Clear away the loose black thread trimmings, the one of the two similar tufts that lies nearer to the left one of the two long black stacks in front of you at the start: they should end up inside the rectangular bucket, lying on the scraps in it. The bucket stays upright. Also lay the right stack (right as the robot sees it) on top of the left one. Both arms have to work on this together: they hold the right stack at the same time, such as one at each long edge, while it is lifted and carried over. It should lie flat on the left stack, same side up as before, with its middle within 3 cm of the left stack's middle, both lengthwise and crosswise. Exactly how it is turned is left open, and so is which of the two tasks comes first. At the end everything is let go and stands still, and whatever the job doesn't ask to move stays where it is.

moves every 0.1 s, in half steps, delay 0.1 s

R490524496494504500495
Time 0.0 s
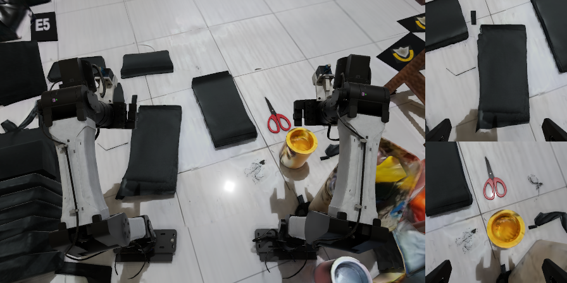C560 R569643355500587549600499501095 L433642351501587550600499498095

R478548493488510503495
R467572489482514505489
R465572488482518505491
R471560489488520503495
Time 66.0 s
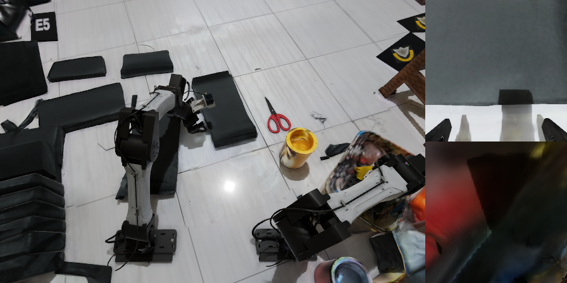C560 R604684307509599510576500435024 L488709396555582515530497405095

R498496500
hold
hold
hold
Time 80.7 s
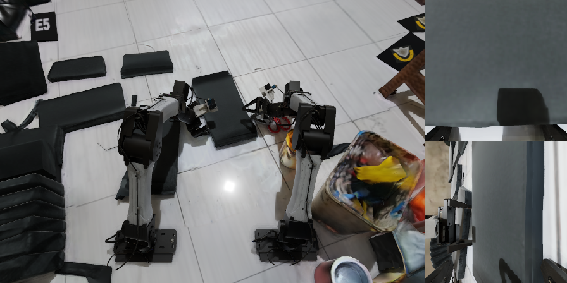C560 R533706404412543520546587516092 L491716397556581519530501405095

R431504445471488515500 L570480499505514482500
R433504445471488515500 L576458509511516475500
R435504445471488515500 L583434518519516469500
R433500447473488515500 L583420518520518463500
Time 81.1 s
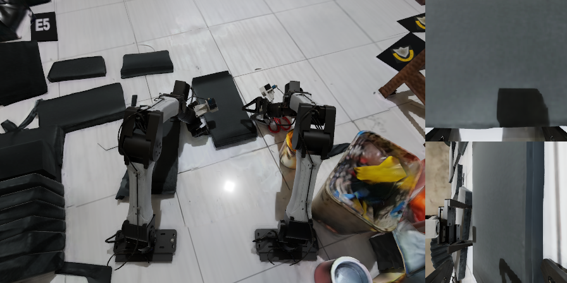C560 R533706404412542520546588516092 L491716397556581519531501405095

R434496449473488515500 L583406516522518457500
R434492449475488517500 L581392512522518453500
R432488451477486517500 L580380508522520451500
R436488451477488517500 L576374507518512447500
R438488453477488515500 L572366503513506443500
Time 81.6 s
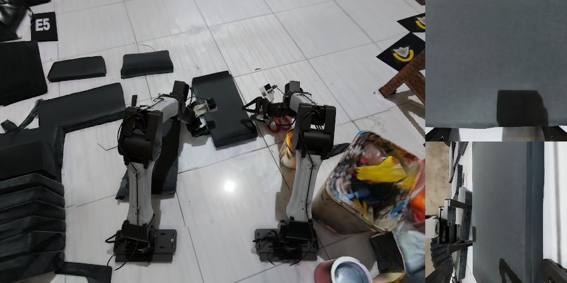C560 R533706404412542520546588516092 L491716397558580519531501405095

R440490455479488515500 L570360501507502442500
R442490457479488515500 L568354501505498442500
R446490458479490513500 L568350505505498442500
R448492458481490513500 L570346509509498442500
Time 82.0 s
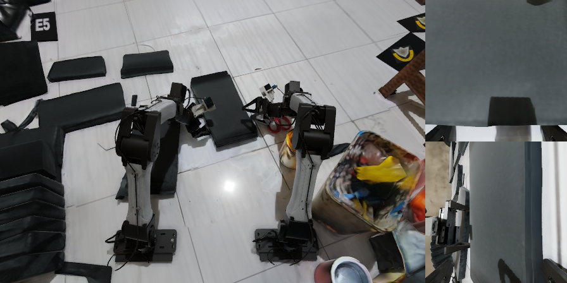C560 R533706404412542520545588516092 L491715396562576519536494407095

R448492460480490511500 L563358513509492438500
R450492460480490511500 L555368514507484434500
R450492458480490511500 L555370518513490439500
R450492458478490511500 L557374521518500451500
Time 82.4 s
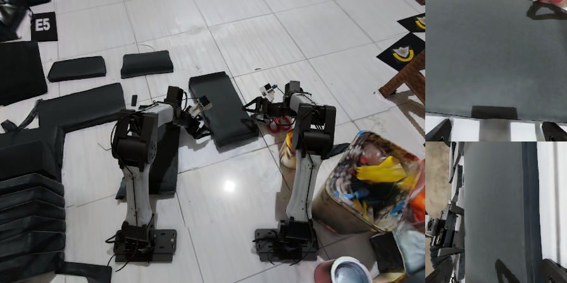C560 R533706405412542521546587516092 L492713393570569522547480414095

R448492458478490511500 L557378523522506461500
R448492458478490511500 L555380525527510467500
R448492456478490511500 L553382526529512469500
R446492456478490511500 L553382526531512471500
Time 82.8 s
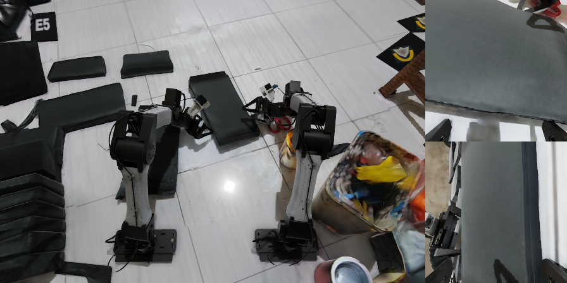C560 R533706405412542521546587516092 L492713392573565522550473417095

R446492456478490511500 L551382526531512471500
R448492456479490513500 L551382526531512471500
R446492456479490513500 L555372527533512470500
R446492456479490513500 L559360529533514472500
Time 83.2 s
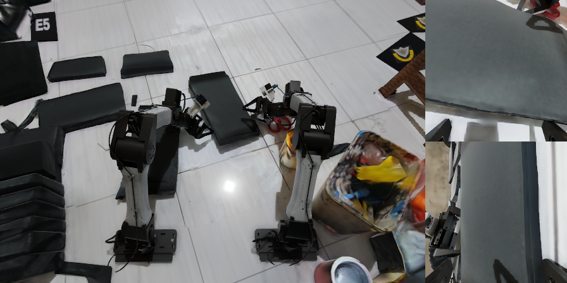C560 R533706405412542521546587517092 L493712392573565522550472418095

R446492456477490513500 L561350529533514472500
R446492454477490513500 L563340531535514472500
R446492454477490513500 L565338531535514472500
R446492454477490513500 L566336533537514472500
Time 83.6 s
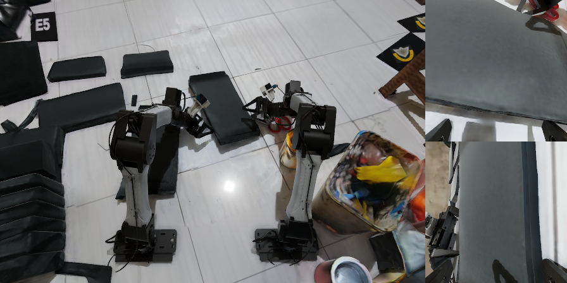C560 R534706405412542521546587517092 L493711392573565522550470419095

R446492454477490513500 L564344533537514472500
R446492454477490513500 L561352531537514474500
R446492452477490513500 L558360531537514474500
R446492452477490513500 L555364529537514476500
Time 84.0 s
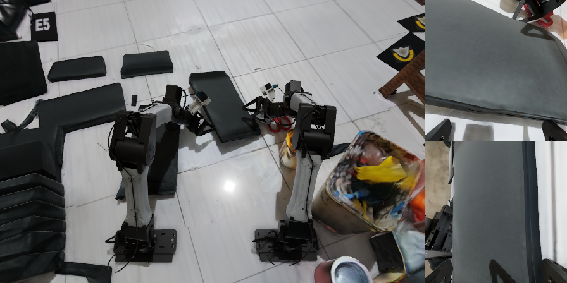C560 R534706405412543522546587517092 L494708393574564521550470419095

R446492452477490513500 L555364529537514476500
R446492452477490513500 L555366529537514476500
R446492452477490513500 L555366529537514476500
R446492452477490513500 L555366529537512476500
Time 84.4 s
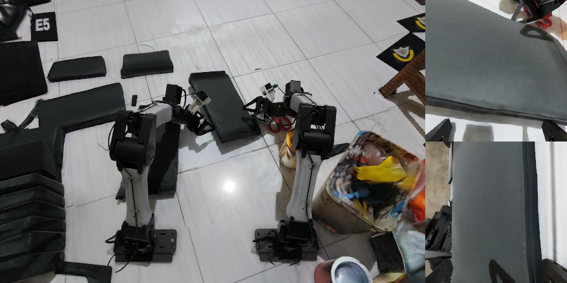C560 R534706405412543522546587517092 L494708393574564521550469419095

R446492452477490513500 L553368530537512476500
R446492452477490513500 L553368530537512476500
R446492452477490513500 L553370530537512476500
R446492452477490513500 L553370530537514476500
R446492452477488513500 L553370530539514478500
R446492452477488513500 L557374527535522474500
R446492452475490513500 L561376525533530470500
R446492452475490513500 L565382525530542467500
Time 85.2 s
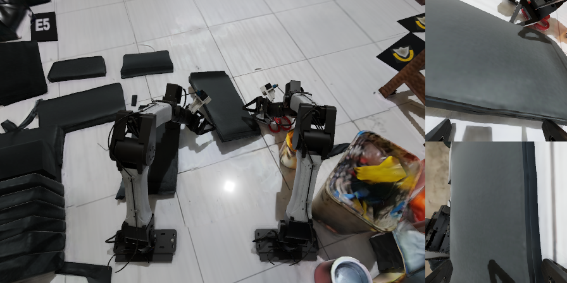C560 R534706405412543522546587517092 L495706393576562520548469418095

R446492452475490513500 L563406523524552465500
R446492452477490513500 L555438516517554469500
R446492452477490513500 L546460506511550475500
R446492452475488513500 L534472500513540483500
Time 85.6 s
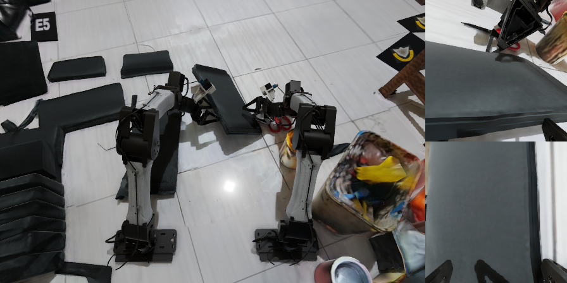C560 R534706405412543522546587517092 L502696397587549506525466410095

R446492452475488513500 L532476493515534487500
R446492452475490513500 L531476487518526491500
R446492452475490513500 L531472485518522491500
R446492452475490513500 L531470487518518491500
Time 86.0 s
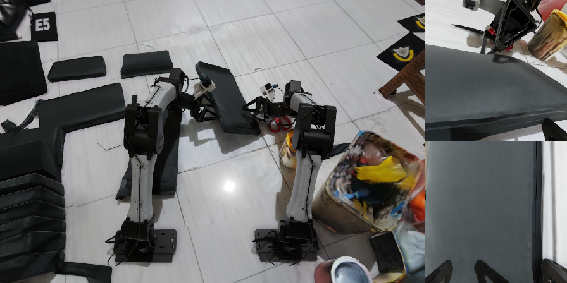C560 R534706405412543522547587518092 L502697399589546497515464408095

R446492452475490513500 L534466490518516489500
R446492452475490513500 L534462492518514489500
R446492452475490513500 L534460494518512489500
R446492452475490513500 L534460494518512489500
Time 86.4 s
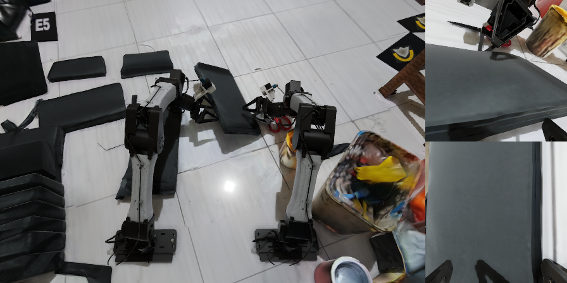C560 R534706405412543522547587518092 L502698398588546495513464408095

R446492452475490513500 L532462497516510489500
R446492452475490513500 L530462497516510489500
R446492452475490513500 L530462497516510489500
R464496466480492509500 L522466495510508494500
R481498477484494505500 L514470495504504498500
R481498479484494505500 L514470495504504498500
R491500488488498503500 L506476496498502500500
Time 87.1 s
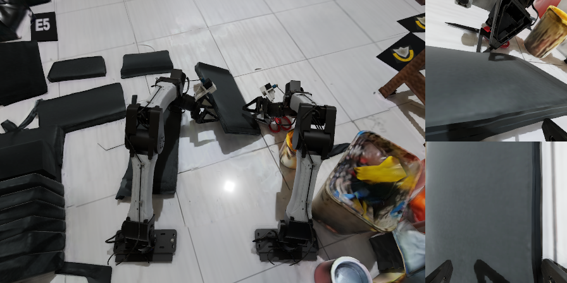C560 R534706405412543521547587517092 L502697397589546494513464408095

R502500496492500500500 L498480498496498502500
R506502500496500498500 L494482498494498502500
R510502502 L490482498492496504500
R512502503498502496500 L488482501490494504500
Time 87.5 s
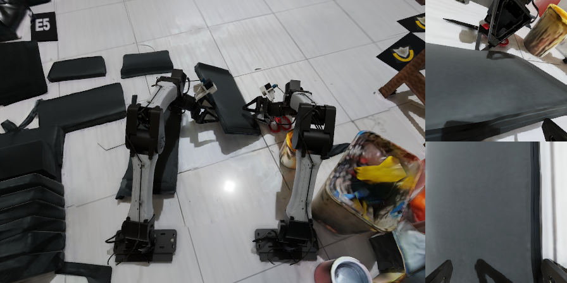C560 R534706405412543520547587516092 L502698396587548492513461409095

R512502503 L492472506486490503500
R508502502 L497462512484488501500
R508502502 L501456514484486499500
R506502502 L503454516484484499500
